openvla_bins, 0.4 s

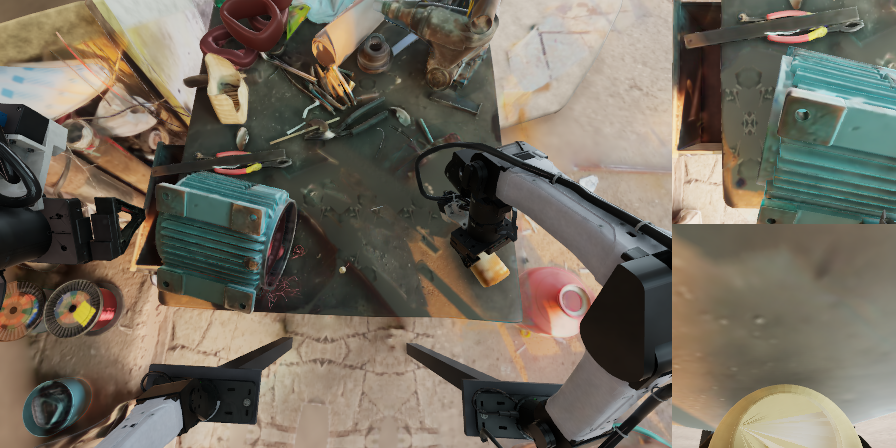R 297 66 629, 26 60 75, 85 -51 11, 55. L -292 -12 373, 6 -22 97, 100 4 -5, 92. Camera 669, -2 -27 -96

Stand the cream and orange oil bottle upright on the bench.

99 118 111 199 89 138 42 128 128 128 128 128 128 255
